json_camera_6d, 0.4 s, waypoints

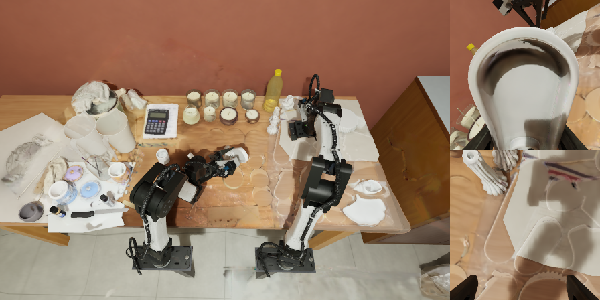R 308 -65 966, -4 20 98, 99 -14 7, 85. L 39 23 953, 81 -46 38, 43 89 17, 60. Camera 948, -1 -52 -86
{"right": {"position": [0.308, -0.065, 0.966], "rotation": [-0.148, -0.971, 0.187, 0.988, -0.138, 0.068], "gripper": 0.085}, "left": {"position": [0.039, 0.023, 0.953], "rotation": [0.412, -0.027, -0.911, 0.427, 0.889, 0.167], "gripper": 0.060}}

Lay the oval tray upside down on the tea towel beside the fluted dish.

{"right": {"position": [0.244, -0.049, 0.915], "rotation": [0.009, -0.964, 0.267, 0.974, 0.069, 0.217], "gripper": 0.086}, "left": {"position": [0.048, 0.003, 0.925], "rotation": [0.340, 0.073, -0.938, 0.446, 0.866, 0.229], "gripper": 0.047}}
